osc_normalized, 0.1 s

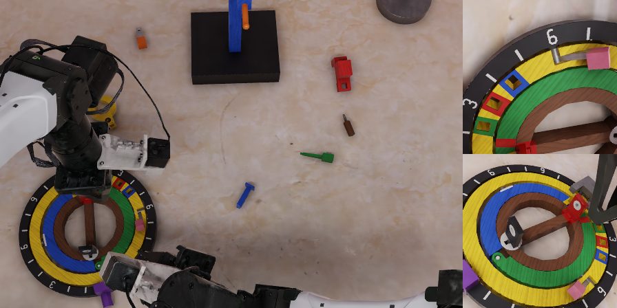R 145 115 93, 48 70 -53, 88 -39 28, 24. L 263 189 79, -15 -8 -99, -99 -6 16, 27. Camera -6 -1 845, 39 0 -92, 0 -100 0

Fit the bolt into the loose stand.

[0.012, -0.025, -0.011, -0.017, 0.050, -0.078, 0.49, -0.009, 0.007, 0.002, 0.017, 0.000, 0.104, 0.44]
